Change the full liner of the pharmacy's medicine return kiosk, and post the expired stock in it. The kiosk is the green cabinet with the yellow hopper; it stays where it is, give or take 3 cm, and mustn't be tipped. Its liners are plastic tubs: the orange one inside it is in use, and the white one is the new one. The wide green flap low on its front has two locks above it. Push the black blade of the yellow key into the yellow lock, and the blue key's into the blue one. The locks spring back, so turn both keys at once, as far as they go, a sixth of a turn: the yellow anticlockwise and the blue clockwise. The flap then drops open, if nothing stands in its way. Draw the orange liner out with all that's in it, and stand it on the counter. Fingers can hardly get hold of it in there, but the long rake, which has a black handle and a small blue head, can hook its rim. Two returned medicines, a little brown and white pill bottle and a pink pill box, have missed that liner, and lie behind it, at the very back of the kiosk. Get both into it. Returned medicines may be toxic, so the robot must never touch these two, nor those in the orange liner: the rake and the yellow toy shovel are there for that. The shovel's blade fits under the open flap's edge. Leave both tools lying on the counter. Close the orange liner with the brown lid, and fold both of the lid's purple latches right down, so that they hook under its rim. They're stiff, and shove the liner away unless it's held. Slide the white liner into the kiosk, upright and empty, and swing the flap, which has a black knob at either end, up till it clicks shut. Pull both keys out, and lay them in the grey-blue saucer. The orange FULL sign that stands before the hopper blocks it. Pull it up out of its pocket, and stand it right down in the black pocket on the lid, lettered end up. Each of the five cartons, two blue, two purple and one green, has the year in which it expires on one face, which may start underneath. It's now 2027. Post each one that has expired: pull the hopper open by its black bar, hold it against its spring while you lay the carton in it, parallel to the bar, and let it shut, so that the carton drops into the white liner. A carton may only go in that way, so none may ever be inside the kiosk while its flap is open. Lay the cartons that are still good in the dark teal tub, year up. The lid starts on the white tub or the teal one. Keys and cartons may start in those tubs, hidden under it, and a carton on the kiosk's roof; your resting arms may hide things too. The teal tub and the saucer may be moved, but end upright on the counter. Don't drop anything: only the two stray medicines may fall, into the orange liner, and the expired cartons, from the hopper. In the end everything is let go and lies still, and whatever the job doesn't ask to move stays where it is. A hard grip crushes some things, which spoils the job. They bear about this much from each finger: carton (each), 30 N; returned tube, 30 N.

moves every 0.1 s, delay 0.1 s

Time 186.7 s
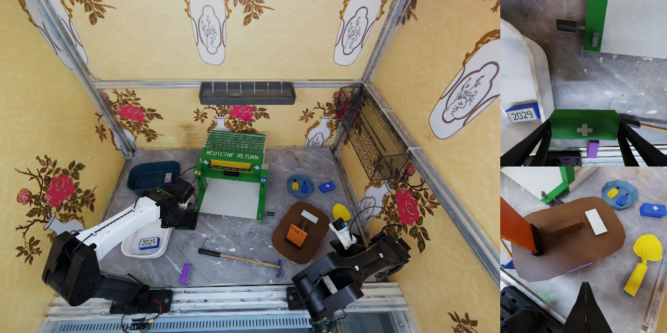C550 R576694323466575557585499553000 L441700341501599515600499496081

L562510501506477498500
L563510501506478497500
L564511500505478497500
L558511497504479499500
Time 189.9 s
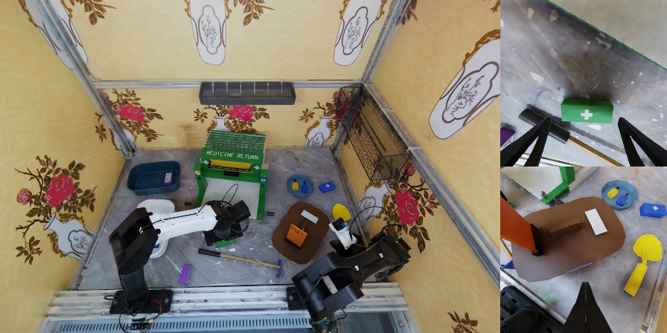C550 R576694323466575557585499553000 L475710336495599516595500532092

L442465480502476502500
L432478480501472504500
L431481480502470504500
L433481483503469503500
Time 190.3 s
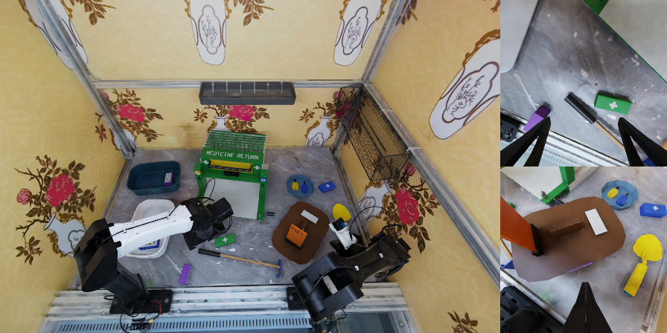C550 R576694323466575557585499553000 L460701331490598516587501549092

L433483484504468502500
L432488488504466503500
L431492490503465504500
L434498497504463504495
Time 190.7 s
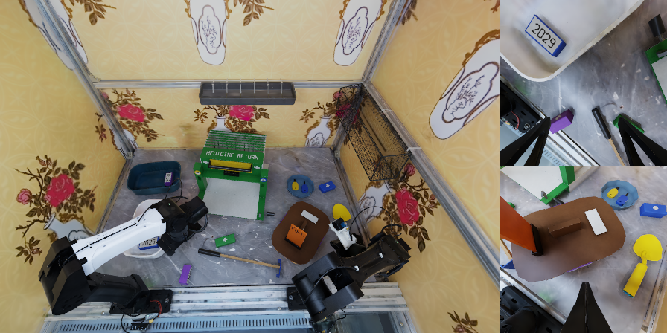C550 R576694323466575557585499553000 L435696327481597513561501579092

L436502503505462503495
L438509507504462504494
L440515511503462505494
L448517516504466505494
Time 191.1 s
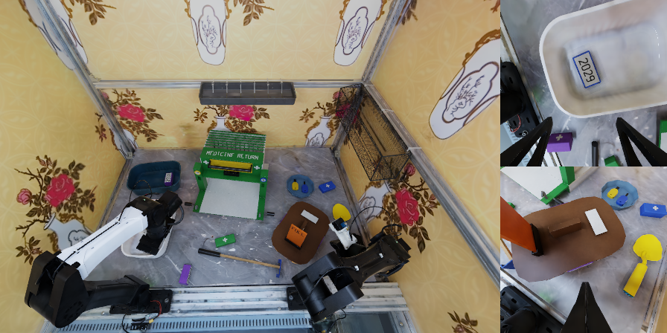C550 R576694323466575557585499553000 L413698327472596504521503598085

L454519519505469505494
L473512516506481503494
L487504512506490502494
L498499508505498501494
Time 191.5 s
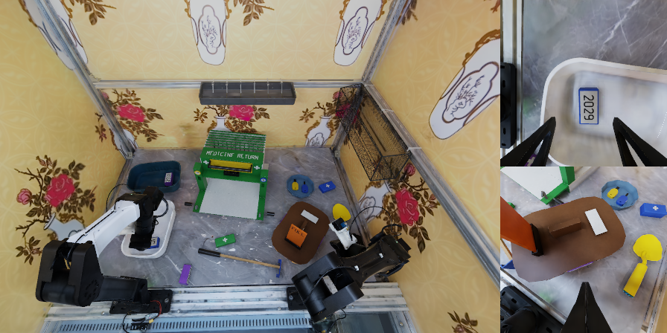C550 R576694323466575557585499553000 L398704330467594494489502599077

L501498506504500500494
L501498504503500500494
L501498503502500500494
L501498502502500500495
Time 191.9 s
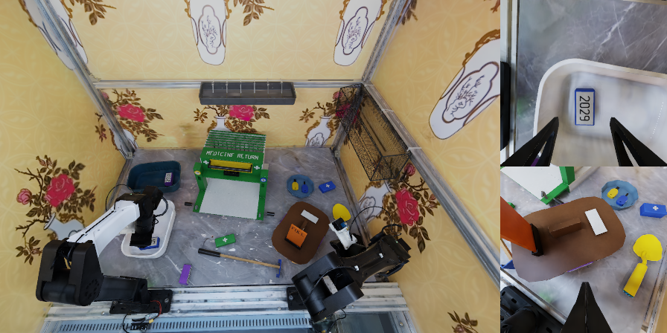C550 R576694323466575557585499553000 L398704331467594496487500599069

L501498501
L501498501
L500498501
hold
hold
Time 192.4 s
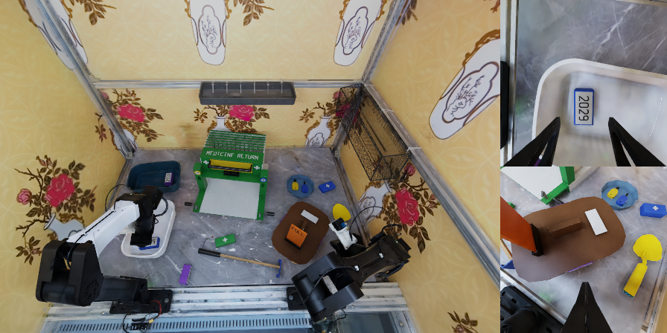C550 R576694323466575557585499553000 L398704331467594497487499599065

hold
hold
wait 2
L499510500
L498520500
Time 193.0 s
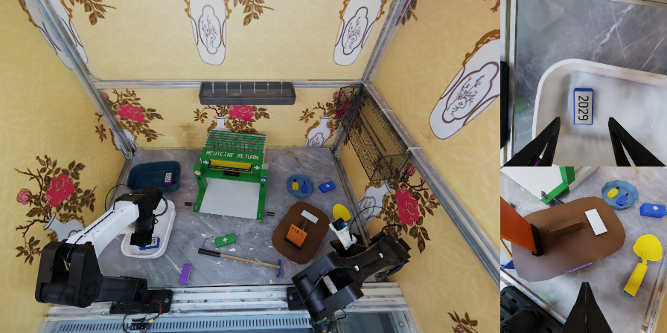C550 R576694323466575557585499553000 L398704332467594497487498599065

L498525499
L499524501
L499523503
L499523503
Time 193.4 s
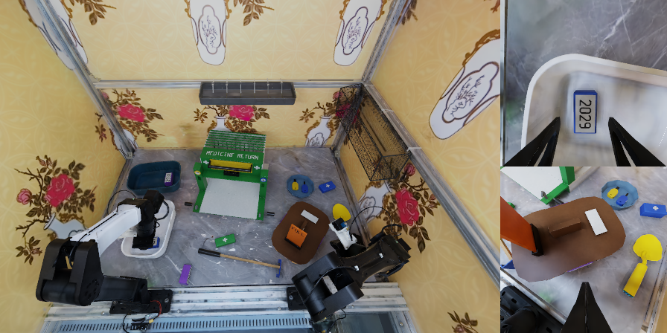C550 R576694323466575557585499553000 L398710331467594498487498599065

L499523502
L499523502
L499517502
L499511502
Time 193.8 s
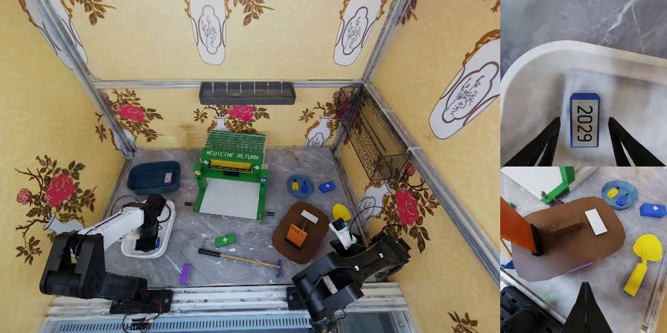C550 R576694323466575557585499553000 L398716331467594498487497599065

L499506501
L499505499
L499505498497501500500
L498504497497501500500
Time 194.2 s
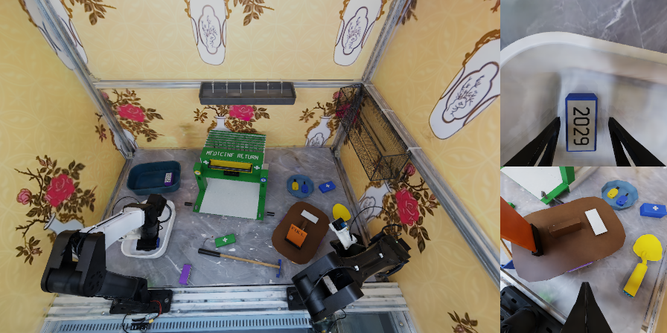C550 R576694323466575557585499553000 L398717332467594500487496599065

L498504497497501500500
L499502498
L499502498
hold
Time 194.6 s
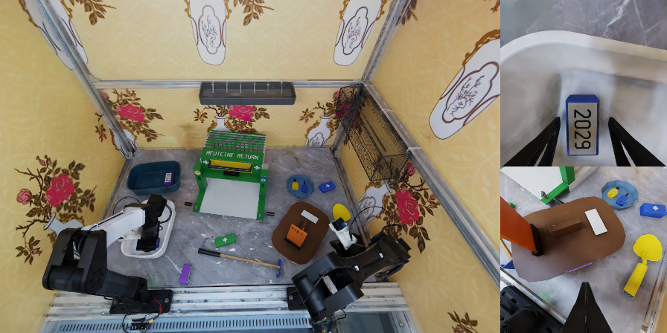C550 R576694323466575557585499553000 L398718332467594498488498599065

hold
hold
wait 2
L500500500500500500495
L500500500500500500495
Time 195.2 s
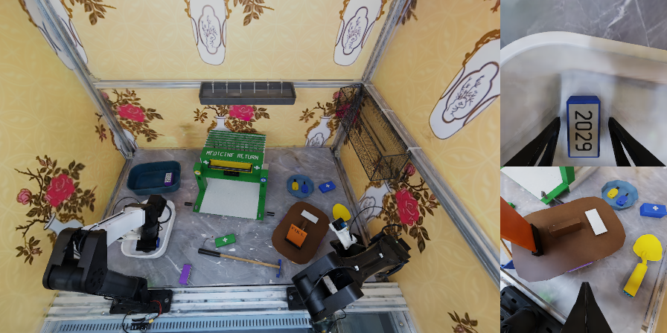C550 R576694323466575557585499553000 L397718331467594497488499599064

L500500500500500500494
L500500500500500500494
L500500500500500500494
L500500500500500500494
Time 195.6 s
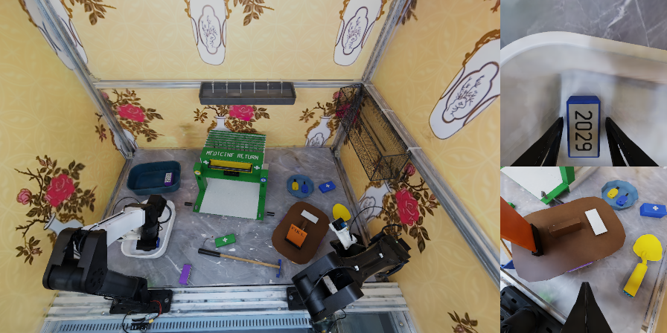C550 R576694323466575557585499553000 L397718331467594497488499599056

L500500500500500500494
L500500500500500500494
L500500500500500500494
L500500500500500500494
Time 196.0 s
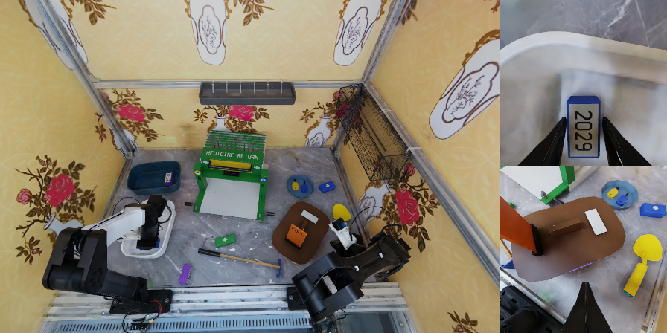C550 R576694323466575557585499553000 L397718331467594497488499599048

L500500500500500500494
L500499500500500500494
L500500500500500500494
L500500500500500500494
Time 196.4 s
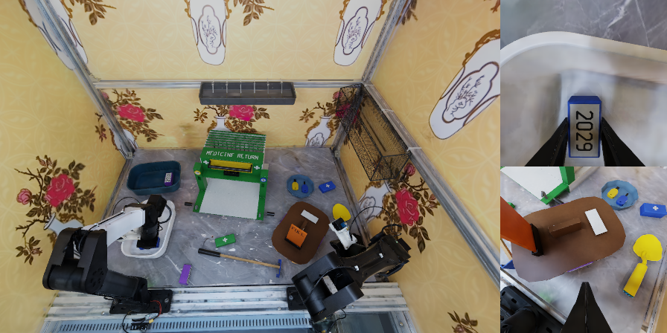C550 R576694323466575557585499553000 L397718331467594497488499599040

L500500500500500500495
L500500500500500500495
L500500500500500500507
L500481499
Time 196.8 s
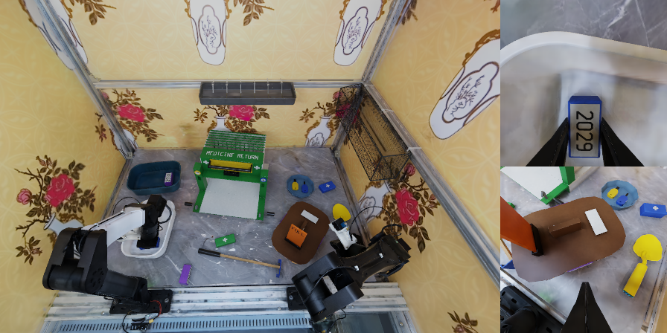C550 R576694323466575557585499553000 L397718331467594497488499599040

L500462499
L500449501502500500500
L501445503504500500500
L499453505500504500500
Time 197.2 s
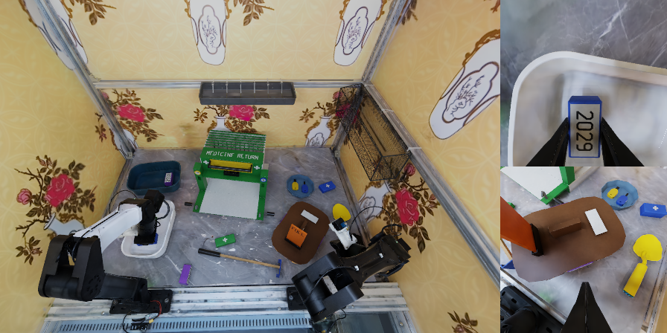C550 R576694323466575557585499553000 L398709333467594500488496599040

L496461508496507501500
L492467531497517501500
L488473549499525502500
L488480562500532501500
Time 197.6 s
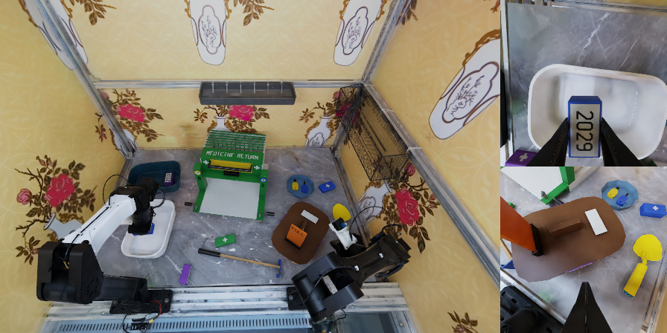C550 R576694323466575557585499553000 L396697340467594503496496600040

L489483568501536500500
L489486573502539500500
L490487575503540500500
L491491576503541500500
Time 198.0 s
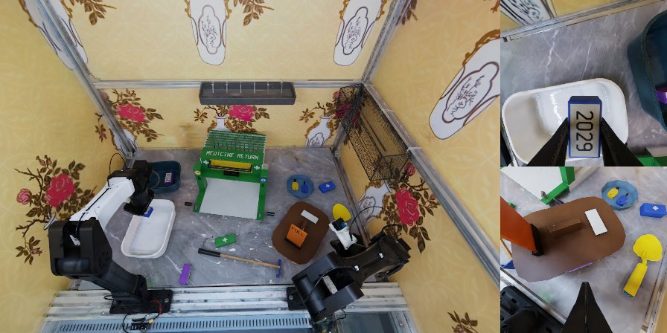C550 R576694323466575557585499553000 L391694358469594510527499596040

L491492578504541500500
L491496579505541500500
L491498579505541500500
L492500579505541500500
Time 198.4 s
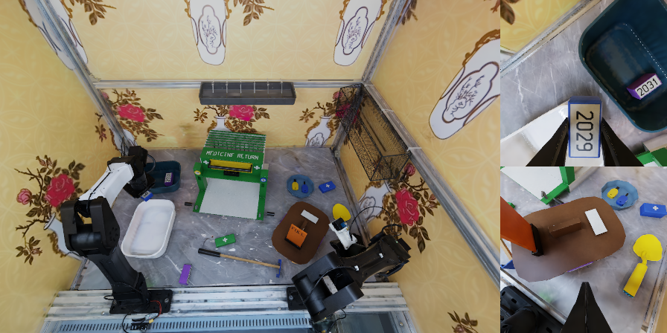C550 R576694323466575557585499553000 L386695379474595519560500580040

L493501580506541500500
L493506573504539500500
L492510565502537500500
L497506544502527500500
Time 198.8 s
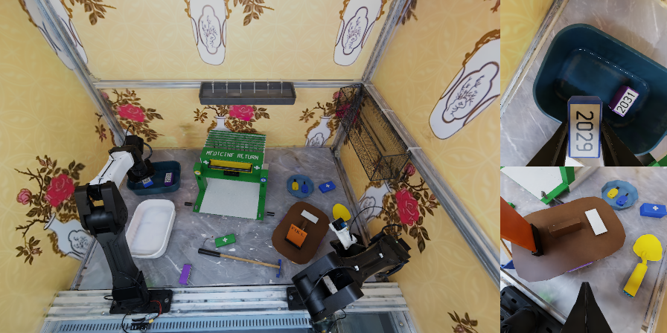C550 R576694323466575557585499553000 L381699401483595527584500554040

L502500523502518499500
L507494509502510499500
L507490509504506498500
L506489511505504498500
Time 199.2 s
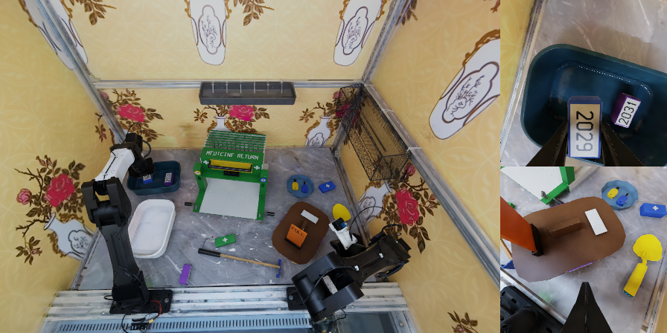C550 R576694323466575557585499553000 L380702407487595527592502539040

L506489512506503498500
L504490511505502499500
L503493508504501499500
L502495506503500500500
